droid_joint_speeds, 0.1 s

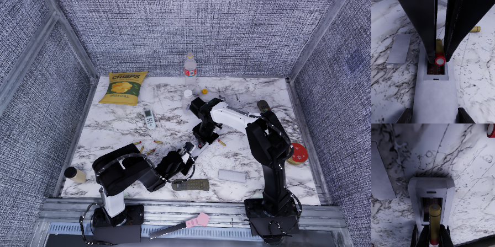R joints 35 118 87 -60 -15 82, 285 -53 46, -16 18 -97, -73 -68 0, 9. L joints -54 109 23 56 -6 -3, 242 -1 13, 59 -63 -51, -73 -68 0, 44. Camera -100 20 882, 51 0 -86, -5 -100 -3

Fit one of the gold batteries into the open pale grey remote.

[-0.04, 0.00, -0.06, 0.05, 0.00, -0.04, 1.00, 0.00, 0.00, 0.00, 0.00, 0.00, 0.00, 0.78]
